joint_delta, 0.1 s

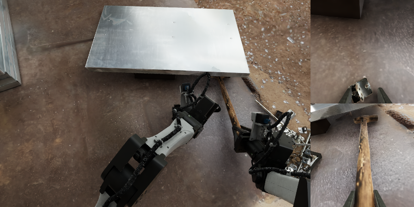R joints -21 91 18 38 -28 -1, 344 -277 51, 85 19 -50, 5 -96 -27, 26. L joints -44 133 94 -19 -32 -39, 449 -89 16, 69 6 -72, 7 -100 -1, 36. Camera 76 31 813, 44 -2 -90, -3 -100 0

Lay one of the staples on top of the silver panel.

R499499502485500499474 L503502501498495492493
